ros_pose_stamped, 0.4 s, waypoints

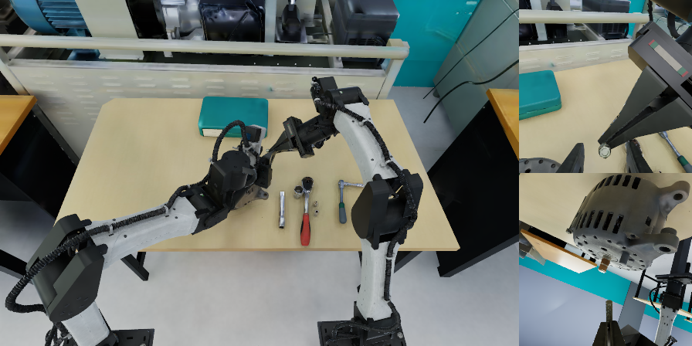R 416 -108 226, 0 78 -62, -88 -29 -36, 3. L 394 -84 247, 82 -52 -23, -50 -85 13, 32. Camera -82 -37 844, 57 -4 -82, -4 -100 2
right_pose: {position: {x: 0.4162, y: -0.1078, z: 0.2263}, orientation: {x: -0.772, y: 0.464, z: 0.224, w: 0.371}}
right_gripper: {position: 0.0029}
left_pose: {position: {x: 0.3938, y: -0.0843, z: 0.2472}, orientation: {x: 0.766, y: -0.168, z: 0.584, w: 0.210}}
left_gripper: {position: 0.0321}

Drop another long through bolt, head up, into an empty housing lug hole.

right_gripper: {position: 0.0000}
left_pose: {position: {x: 0.3949, y: -0.0837, z: 0.2486}, orientation: {x: 0.765, y: -0.167, z: 0.585, w: 0.210}}
left_gripper: {position: 0.0000}
